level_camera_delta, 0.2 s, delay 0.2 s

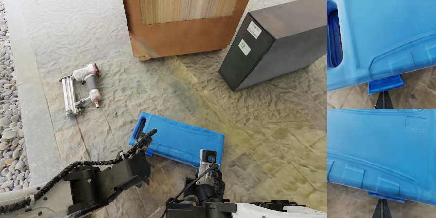R 116 528 68, 5 75 66, 99 3 -11, 0. L -65 537 115, 31 79 53, 86 0 -51, 0. Camera 566, 1 87 49, 100 -1 0

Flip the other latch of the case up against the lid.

R508499500500497496500 L507491511505498498500
